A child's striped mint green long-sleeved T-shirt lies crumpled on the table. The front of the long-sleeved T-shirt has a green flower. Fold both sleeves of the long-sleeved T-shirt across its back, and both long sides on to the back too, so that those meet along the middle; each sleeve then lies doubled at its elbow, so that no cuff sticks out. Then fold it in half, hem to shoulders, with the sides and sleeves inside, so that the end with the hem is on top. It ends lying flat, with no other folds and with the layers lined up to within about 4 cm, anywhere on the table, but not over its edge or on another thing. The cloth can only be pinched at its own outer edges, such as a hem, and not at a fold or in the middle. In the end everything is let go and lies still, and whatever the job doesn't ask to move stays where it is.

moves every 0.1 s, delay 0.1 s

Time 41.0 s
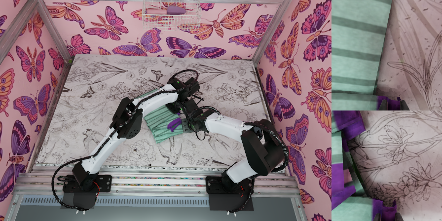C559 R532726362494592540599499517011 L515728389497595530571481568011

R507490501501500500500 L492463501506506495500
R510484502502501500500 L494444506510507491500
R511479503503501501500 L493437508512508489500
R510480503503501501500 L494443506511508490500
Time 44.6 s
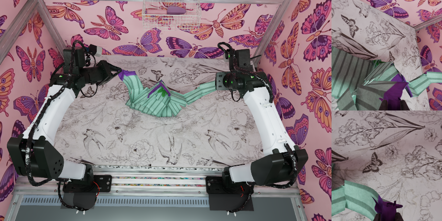C559 R560665384498576565600499503011 L455660392567545559563423488011

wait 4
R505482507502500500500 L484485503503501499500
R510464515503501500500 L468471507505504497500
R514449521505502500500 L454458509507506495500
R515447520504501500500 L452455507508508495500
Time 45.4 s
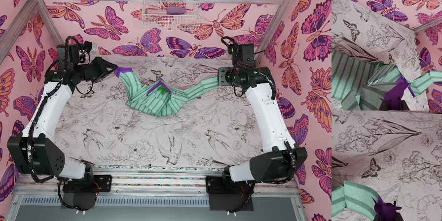C559 R563654389499572570600500501011 L446653396566541562562423486011

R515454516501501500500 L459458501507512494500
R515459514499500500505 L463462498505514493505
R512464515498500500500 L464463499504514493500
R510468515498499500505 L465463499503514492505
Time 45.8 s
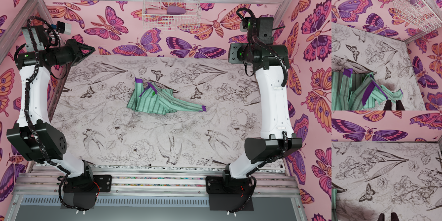C559 R569636397502565576600500498004 L430638401570533563559423475003

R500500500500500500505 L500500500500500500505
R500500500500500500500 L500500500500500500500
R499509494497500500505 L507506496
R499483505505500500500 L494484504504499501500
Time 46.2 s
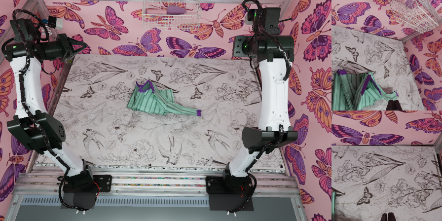C559 R571632399502565576600500497000 L426635403573532560557423472000

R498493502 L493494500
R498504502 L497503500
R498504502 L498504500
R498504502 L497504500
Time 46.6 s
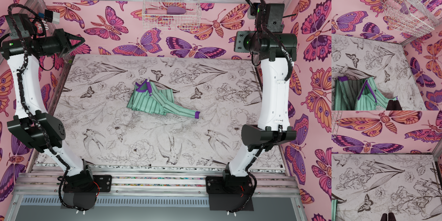C559 R571628400502561579600500497000 L425632403572530562558425469000

R498504502 L497504500
R499503501 L498504500
R499502500 L500504500
L501503500
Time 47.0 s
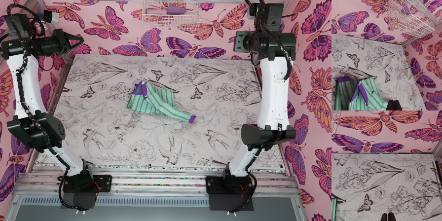C559 R571629400502562578600500497000 L424632403572531562558424470000

L501503500
L501503500
L501502500
hold
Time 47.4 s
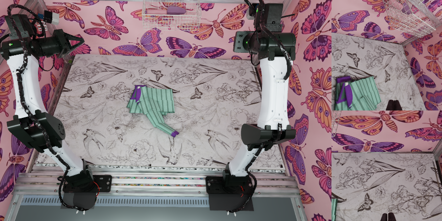C559 R571629400502563578600500497000 L424633403572531562558424471000

hold
hold
hold
hold
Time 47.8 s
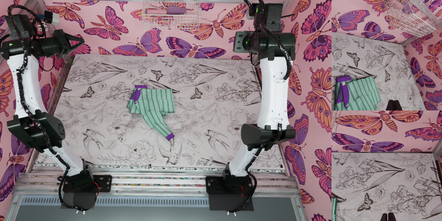C559 R571629400502563578600500497000 L424633403572531562558424471000

hold
hold
hold
hold
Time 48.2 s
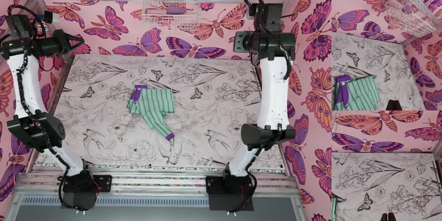C559 R571629400503563578600500497000 L424633403572531562558424471000

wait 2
R492510493499503501532 L505510503503505504532
R484521486497505502532 L510520506505509508532
R481525482496507502519 L511526508506511510518
R483519481499509503500 L514530509507513512500
R486515483502512503500 L515530508508514514500
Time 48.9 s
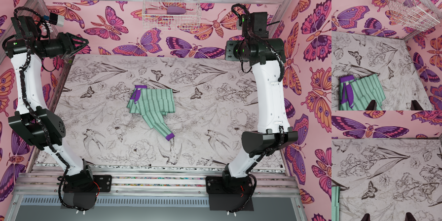C559 R564639395504569572600500495031 L427639406575534557559428464032

R488516484502512503500 L514526506509513514500
R487518484501513503500 L514526506510513515500
R486520484501514503500 L513525506511514516500
R487520484500513503500 L511524507511513516500
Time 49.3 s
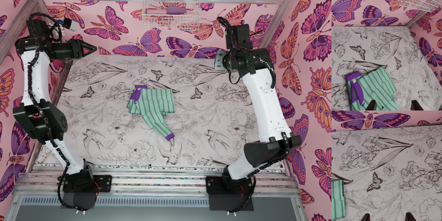C559 R556647389508572569599501487031 L432649408579538548560437451032

R488522483499513503500 L511526508511513516500
R488523482499514503500 L511527508511513517500
R489522482500513503500 L510524507511512516500
R488524481499514503500 L511525508511513517500
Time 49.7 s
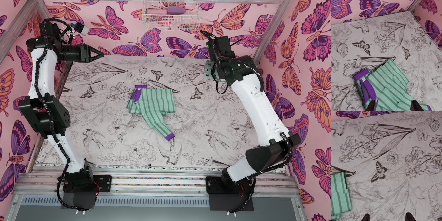C559 R549656384513575565598502479031 L436658410580544540560448439032

R489525481499514503500 L511527508511513517500
R490523482499514502500 L510525508510513516500
R490527480498514502500 L510527508510513516500
R490528479497514501500 L510528508510513517500
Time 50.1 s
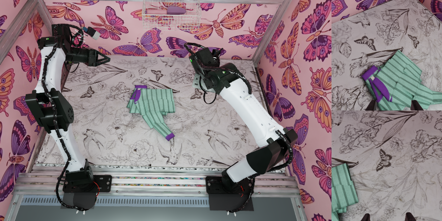C559 R542663379515577562596504471031 L440665413579550535557459429032

R491530479496513500500 L509526507509513516500
R491533479495514500500 L509527508509513516500
R490536479494514499500 L509528509510514516500
R491536480494513498500 L508527507509513516500
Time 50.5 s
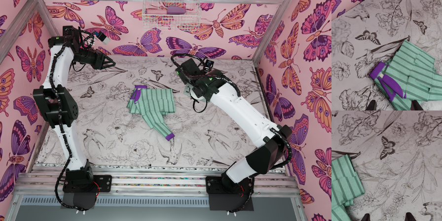C559 R534672372518580557592507461031 L444675416577558528551473418032

R490536479494513498500 L509528507509513516500
R491536478494513498500 L510529508509514516500
R493534479494513498500 L509526508509513515500
R492535478494513498500 L509528509509514516500
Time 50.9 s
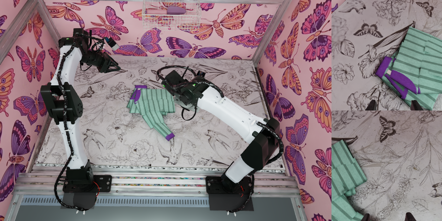C559 R528681367521583552589507454031 L448683417573564523543483411032

R492536477494513498500 L509529508509514516500
R492534477494512498500 L508527508509513515500
R491536476493512498500 L508529508508514516500
R490537475492512498500 L508529511509514516500
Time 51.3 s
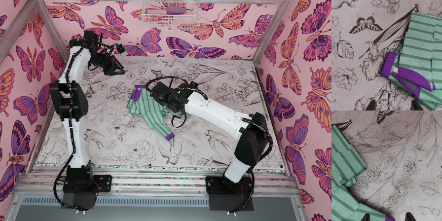C559 R520691362524585546583507445031 L452693420567572518531495405032

R492536475492511498500 L507527511509513516500
R492537474491511497500 L508529508508513516500
R493536474491511498500 L507528509508513516500
R493534475492511498500 L506525511509513515500
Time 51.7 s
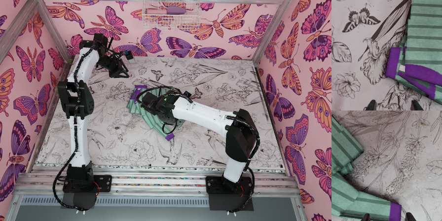C559 R513701356526588540578505437031 L456702422560579515518505402032

R498525481493508497500 L503518509507510511500
R500521483494507497500 L502516507506508510500
R501518486495507497500 L501513506506507509500
R501518486495506497500 L501512507506507509500
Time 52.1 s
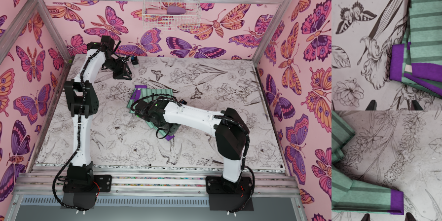C559 R509707352527590534573504432031 L458708424555583514509511401032

R501517487495505497500 L503512506505507508500
R502514488496504497500 L502511506504506507500
R503512489496503496500 L501509505503505507500
R504511490496503496500 L501507504503504506500
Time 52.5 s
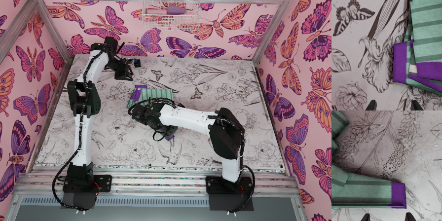C559 R507710350527591532571504430031 L459711425552584514504515401032

R505511490496503495500 L501507503503504506500
R505510491496503496500 L501508501502504506500
R505508492496502496500 L501508501502504505500
R506506493496502496500 L500508501501503504500
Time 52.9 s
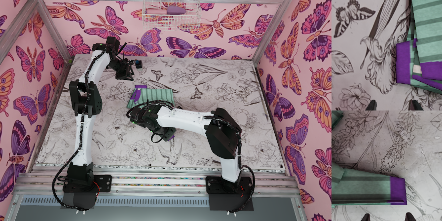C559 R505713348527591530569503428031 L460712426550585515500517401032

R507504494497501496500 L499506501501502504500
R508503495497501495500 L499505501501502503500
R508502495497500495500 L499504501501501503500
R509502495497500495500 L499504501500501503500
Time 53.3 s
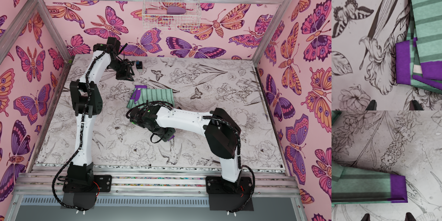C559 R505713348527592529569503427031 L460713426549586515499518402032

R510503495497500495500 L499504500
R510502495497500495500 L499502500
R509502496498500495500 L499500498
R507502497498500496500 L499498499
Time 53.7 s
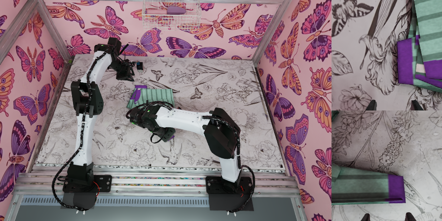C559 R506714347529592528569501427031 L460714427547587515498519402032

R504501498 L500498498
R502500499
hold
hold
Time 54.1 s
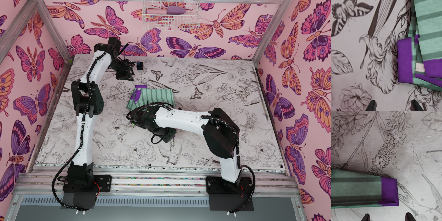C559 R507714347531591527569498427031 L460714427547587515498518402032

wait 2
R500502500 L504512501498499500500
R501505500500499501500 L508523502497498501500
R502507500500498501500 L510530502495497501500
R502506500 L508530502495496501500
R501506501500497502500 L505528503496496501500
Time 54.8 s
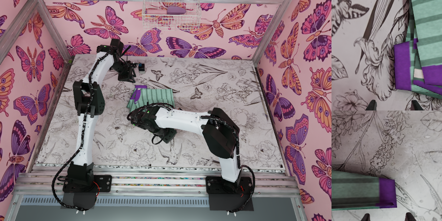C559 R508716346532591526569496427031 L463719426546588512497515401032

R500505501501497503500 L502522505498496501500
R501506501501497503500 L502519506499496500500
R500502502501497504500 L502517505499497500500
R499501503501497505500 L502518503
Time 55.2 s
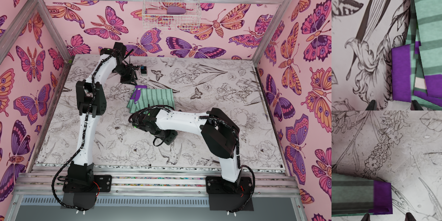C559 R509719346533591526570495429031 L463723426545588512499514401032

R499500503501497505500 L502517503
R500500503501497505500 L502517503
R500501503501496505500 L502515503
R500502502501496505500 L502515503
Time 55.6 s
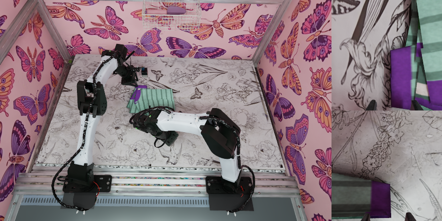C559 R510721345531591526572495431031 L464726427545588512499513401032

R500501503501496505500 L501514503
R498499504502497505500 L500512503
R497496504502498505500 L500510502
R497495504502499504500 L500509502
